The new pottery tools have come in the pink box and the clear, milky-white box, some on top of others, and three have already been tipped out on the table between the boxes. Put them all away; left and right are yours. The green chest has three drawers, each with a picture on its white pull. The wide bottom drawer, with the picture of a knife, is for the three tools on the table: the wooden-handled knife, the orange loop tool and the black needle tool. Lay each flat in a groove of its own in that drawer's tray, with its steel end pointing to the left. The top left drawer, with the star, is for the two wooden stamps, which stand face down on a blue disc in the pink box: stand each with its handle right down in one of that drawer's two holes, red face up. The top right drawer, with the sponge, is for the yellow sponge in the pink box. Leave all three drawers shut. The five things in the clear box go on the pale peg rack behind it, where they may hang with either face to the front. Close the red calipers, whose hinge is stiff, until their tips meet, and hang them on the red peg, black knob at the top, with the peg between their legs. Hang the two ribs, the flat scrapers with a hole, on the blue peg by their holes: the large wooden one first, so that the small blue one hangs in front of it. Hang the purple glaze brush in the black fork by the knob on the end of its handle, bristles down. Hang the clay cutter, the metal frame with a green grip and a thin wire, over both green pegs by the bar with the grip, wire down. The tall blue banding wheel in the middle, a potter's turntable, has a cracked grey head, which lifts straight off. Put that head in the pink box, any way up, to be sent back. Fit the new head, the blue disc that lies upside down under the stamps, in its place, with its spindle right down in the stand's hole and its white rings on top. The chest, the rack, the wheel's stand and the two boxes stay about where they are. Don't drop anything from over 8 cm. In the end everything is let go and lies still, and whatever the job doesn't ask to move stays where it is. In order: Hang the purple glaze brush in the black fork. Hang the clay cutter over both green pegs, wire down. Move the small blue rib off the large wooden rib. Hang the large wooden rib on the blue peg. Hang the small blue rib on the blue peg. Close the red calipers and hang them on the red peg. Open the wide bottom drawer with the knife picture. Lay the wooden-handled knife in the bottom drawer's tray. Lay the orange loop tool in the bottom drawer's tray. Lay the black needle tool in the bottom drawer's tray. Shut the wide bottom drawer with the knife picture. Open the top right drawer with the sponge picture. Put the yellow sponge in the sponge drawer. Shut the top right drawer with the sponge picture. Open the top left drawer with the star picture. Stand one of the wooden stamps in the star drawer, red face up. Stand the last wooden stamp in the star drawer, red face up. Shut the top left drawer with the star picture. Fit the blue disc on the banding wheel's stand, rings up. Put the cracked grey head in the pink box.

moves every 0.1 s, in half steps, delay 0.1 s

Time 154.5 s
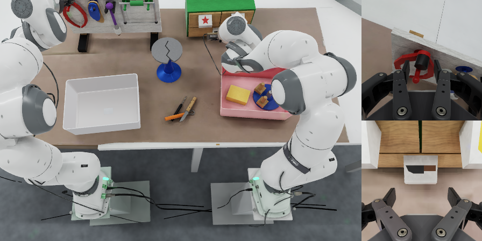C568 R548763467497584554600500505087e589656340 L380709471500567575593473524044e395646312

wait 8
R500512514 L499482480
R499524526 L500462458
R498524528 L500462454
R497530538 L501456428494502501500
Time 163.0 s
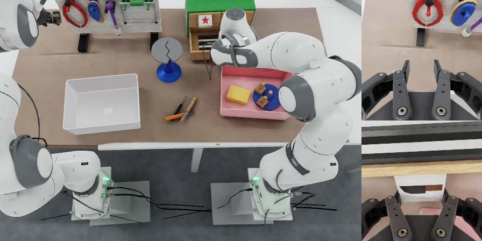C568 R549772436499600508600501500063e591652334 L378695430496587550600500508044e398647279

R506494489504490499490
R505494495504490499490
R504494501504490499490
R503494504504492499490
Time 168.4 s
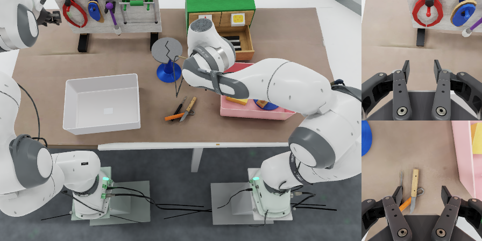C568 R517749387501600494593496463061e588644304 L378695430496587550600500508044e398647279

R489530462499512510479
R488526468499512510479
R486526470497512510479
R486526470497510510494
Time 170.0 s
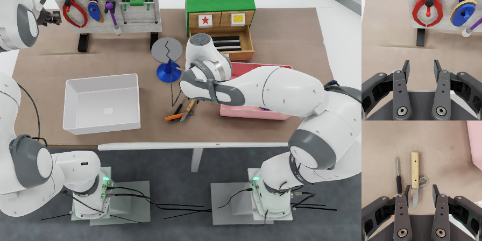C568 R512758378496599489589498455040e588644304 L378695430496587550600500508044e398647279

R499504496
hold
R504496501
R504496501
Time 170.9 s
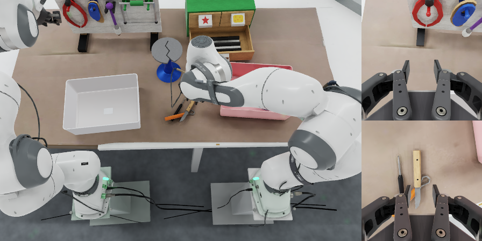C568 R512759378494599489589500454040e588644303 L378695430496587550600500508044e398647279

R502496498
R502498498
R502500498
R502500498
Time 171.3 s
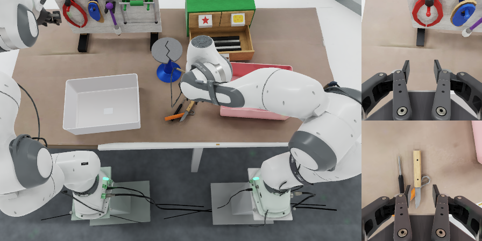C568 R512759378494599490589500454040e588644303 L378695430496587550600500508044e398647279

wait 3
R502506502
R501510504
R501516506
R499520510
R496524512
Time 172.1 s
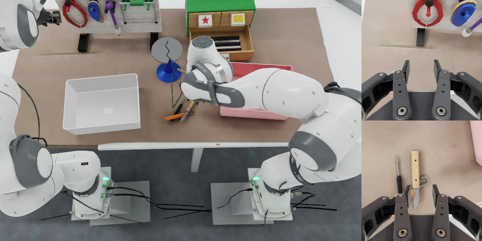C568 R513759378495599489589500454040e588644303 L378695430496587550600500508044e398647279

R494526513
R492528515
R490532517
R487534519
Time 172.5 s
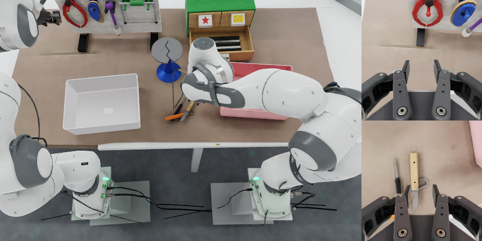C568 R514761378494599490589500454040e588644303 L378695430496587550600500508044e398647279

R487536521
R487538521
R489538521
R489540521
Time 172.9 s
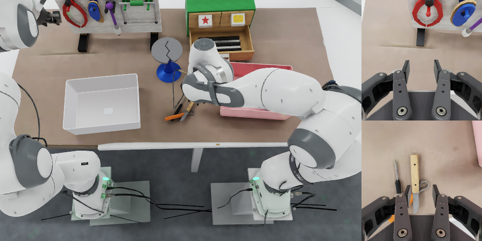C568 R513763379494599490588501453040e587644304 L378695430496587550600500508044e398647279

R489540521
R491540523
R491540521501496496500
R491540521501496496500
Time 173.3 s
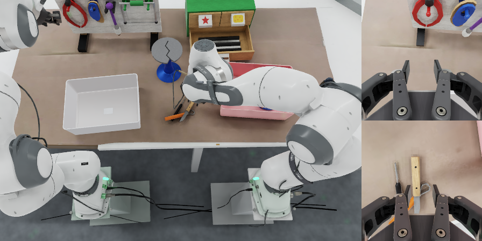C568 R513766380493599489588501453040e587645307 L378695430496587550600500508044e398647279

R491540519
R491540519
R492542517
R492542517
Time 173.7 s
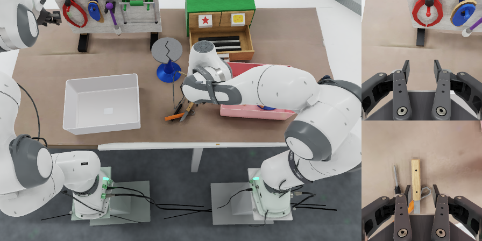C568 R513768380493599489589501454040e586645309 L378695430496587550600500508044e398647279

R492542515
R492542515
R490542515
R490544513
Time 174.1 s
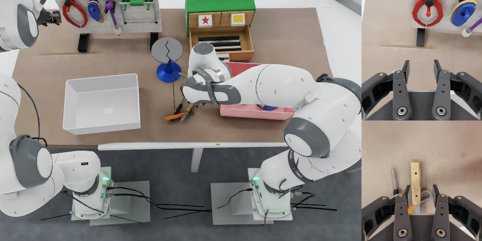C568 R513771381493599489589501454040e586645311 L378695430496587550600500508044e398647279

R490544513
R490542513
R490540513
R490540513
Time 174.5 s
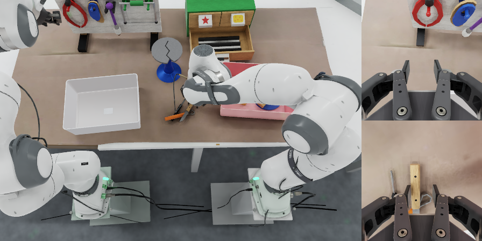C568 R513774381493599489589501454040e585646313 L378695430496587550600500508044e398647279

R490540513
R490540511
R490540511
R489540511
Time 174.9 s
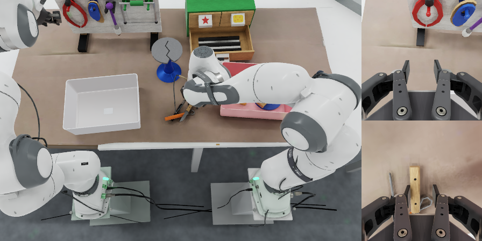C568 R513776381493599489589501455040e585646315 L378695430496587550600500508044e398647279

R489536511
R489532511
R489528511
R489526511
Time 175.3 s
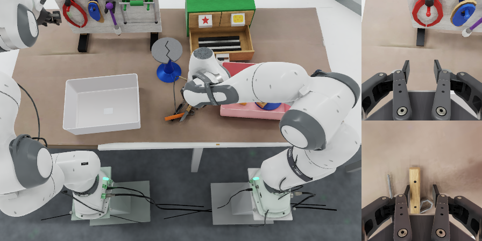C568 R513778381494599489589501455040e585647316 L378695430496587550600500508044e398647279

R489524509
R500500500500500500500
R500500500
hold
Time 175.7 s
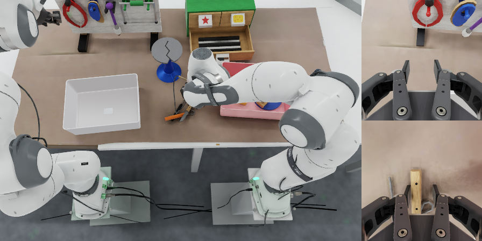C568 R513778382494599491589501454040e585647316 L378695430496587550600500508044e398647279

hold
R498498500
R496498501
R494496501
R492494503
R490492503
R487492504498500500500
R490492503
R492494501
R492496499
R494498497
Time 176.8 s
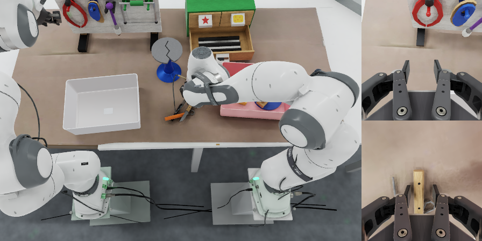C568 R513777383494599491589501454040e585647316 L378695430496587550600500508044e398647279

R494498497496500497460
R494498497496500497460
R494500497496500497461
R496502497498500498476
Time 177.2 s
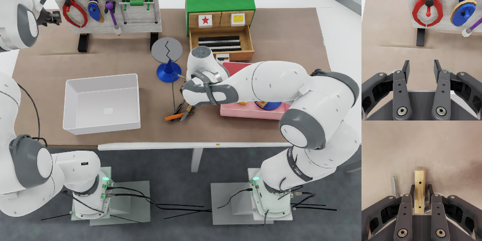C568 R512777382494599490589501455020e585647316 L378695430496587550600500508044e398647279

R498504500498500498484
R500504502500500500484
R502502502500500500484
R502502502
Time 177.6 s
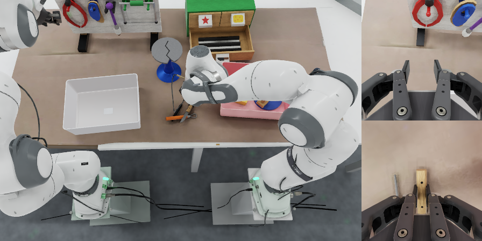C568 R512777382495599489589500455016e584647317 L378695430496587550600500508044e398647279

R502502500
R502502500
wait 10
R502474500
R502446500
R502402500504510497490
R500360498511520493490
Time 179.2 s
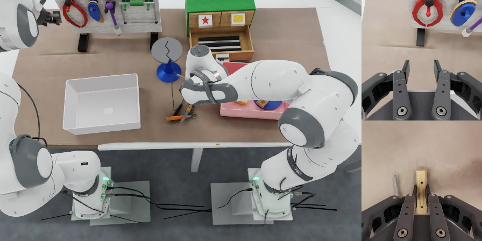C568 R512776383495599489589500454016e585647316 L378695430496587550600500508044e398647279

R504334501515532492490
R510324501520536488490
R526356520517538490490
R537390539513536492490
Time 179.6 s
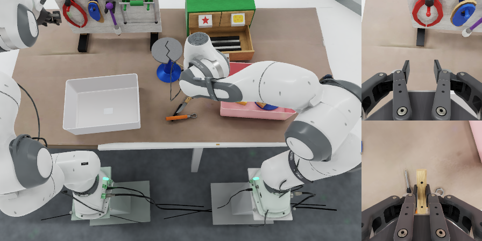C568 R511757386497600495581499442016e587645308 L378695430496587550600500508044e398647279

R539430539509528495490
R547458557503526496490
R550472565501526496490
R549478575501528496490
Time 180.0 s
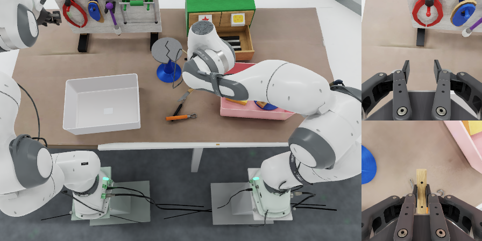C568 R517748393499600500572501431016e588644304 L378695430496587550600500508044e398647279

R531482557500520498490
R524486560498520500490
R526486564498522500490
R532484577498524500490
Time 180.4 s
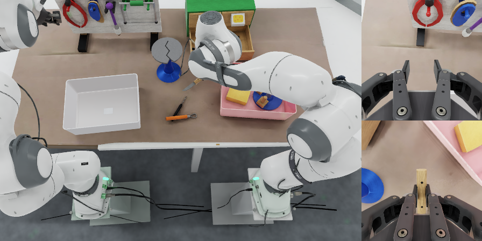C568 R523748403500600501564501423016e589645308 L378695430496587550600500508044e398647279

R524484560498518500490
R526484564498520500490
R527482568498522498490
R532480577498524498490
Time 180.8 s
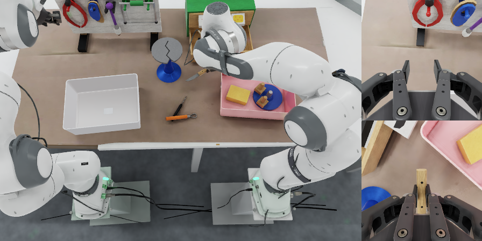C568 R529748413500600501555501417016e589646315 L378695430496587550600500508044e398647279

R522480559498518500490
R524482564498520500490
R527482568498522500490
R532480577498524500490
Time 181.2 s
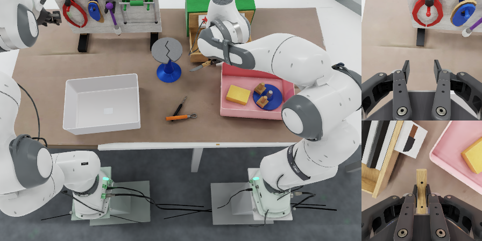C568 R534748423500600501546501411016e589647321 L378695430496587550600500508044e398647279

R522480559498518500490
R524480564498520500490
R525480568498522500490
R532478579498524500490
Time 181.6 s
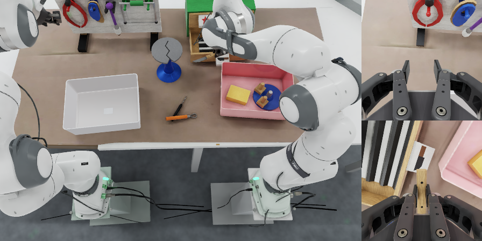C568 R540748433500600501537500407016e590650328 L378695430496587550600500508044e398647279

R524478562498518502490
R526478566498520502490
R525478570498522502490
R530476579498524500490
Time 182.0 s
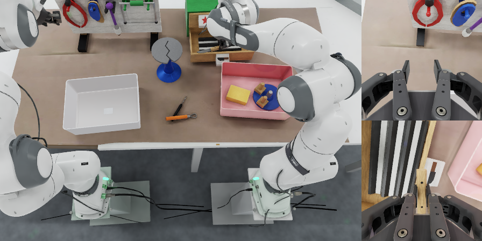C568 R545749443500600500527500404016e591653335 L378695430496587550600500508044e398647279

R520476561498518500490
R522486565498520502490
R523496570500522502490
R520494559500518502490
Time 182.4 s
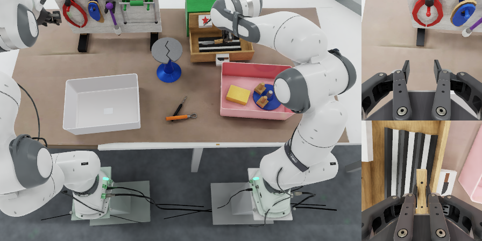C568 R550749452501600500517500401016e591657342 L378695430496587550600500508044e398647279

R516514548500516502490
R507528535498514502490
R499522524500512502490
R494524517502508502490
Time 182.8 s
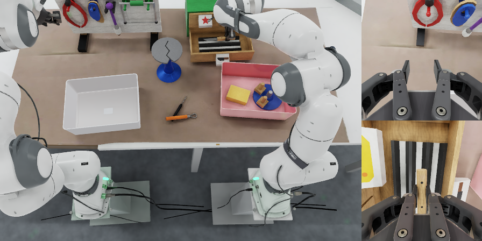C568 R554755459501600499509499400016e591661348 L378695430496587550600500508044e398647279

R490520515504506503490
R490516511504506503490
R491512509504504501490
R491508505
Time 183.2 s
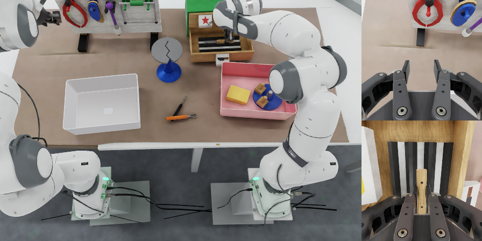C568 R554761460500600498506498400016e591664351 L378695430496587550600500508044e398647279

R490504503
R490500503
R490500503
R490498503
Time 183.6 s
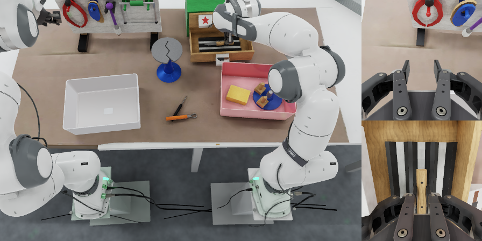C568 R555766460501600498506498400016e591665353 L378695430496587550600500508044e398647279

R490498503
R490494503
R490488503
R492482503
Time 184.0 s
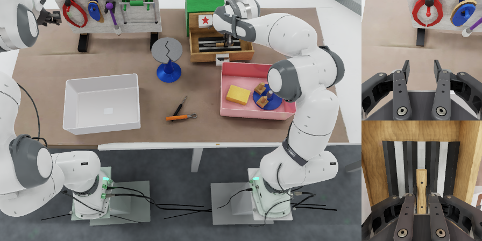C568 R554768460501600498506498400016e591665353 L378695430496587550600500508044e398647279

R492480503
R492480503
R492480501
R494480497
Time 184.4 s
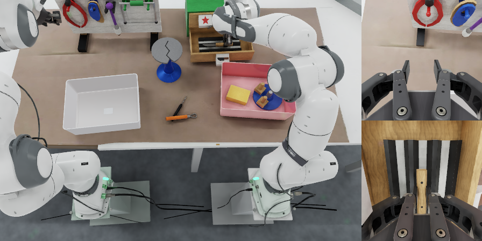C568 R554768461500600499505499400016e591665353 L378695430496587550600500508044e398647279

R499482496
R501486496
R503492494
R503498492
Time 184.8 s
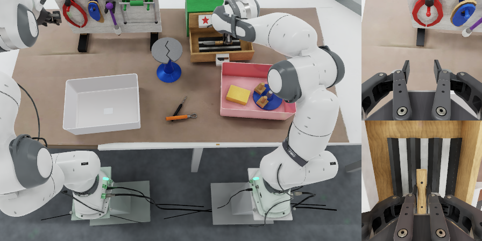C568 R553765462500600500505500400016e591665352 L378695430496587550600500508044e398647279

R503504492
R503504492
R501504494
R501500496
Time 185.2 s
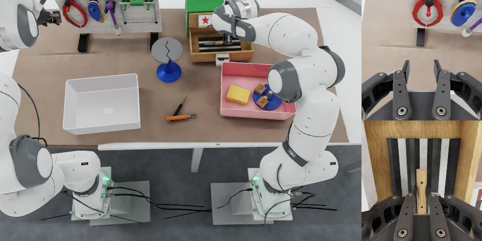C568 R553766461500600500505500400016e591664352 L378695430496587550600500508044e398647279

hold
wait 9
R500506500
R502512500
R502514500500502502490
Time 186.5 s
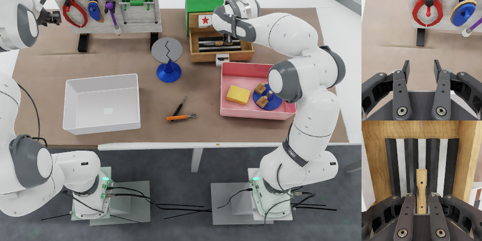C568 R553766461500600500505500400016e591664352 L378695430496587550600500508044e398647279

R500516500
R499516504
R497514506
R495510507
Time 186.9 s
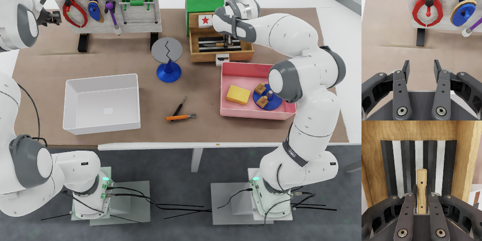C568 R554767459501600498505498400016e591664352 L378695430496587550600500508044e398647279

R495508509504500503514
R492508511504500503512
R492506511504500503512
R492506511504500503506
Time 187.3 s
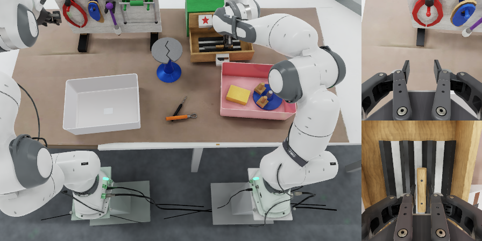C568 R554767459501600498505498400025e591664352 L378695430496587550600500508044e398647279

R495508509
R495508507
R497506506
R497504504
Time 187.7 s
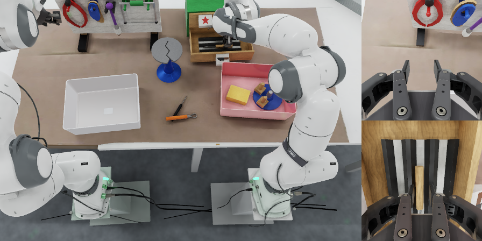C568 R554768460500600500505500400028e591664352 L378695430496587550600500508044e398647279

R497504504
R497504504
R497504504
R497504504
R497502504
R497500504
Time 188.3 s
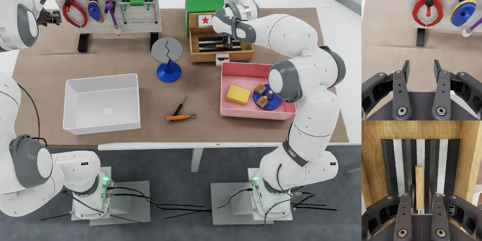C568 R554768460500600500505500400028e591664352 L378695430496587550600500508044e398647279

hold
R497498504
R497498504
hold
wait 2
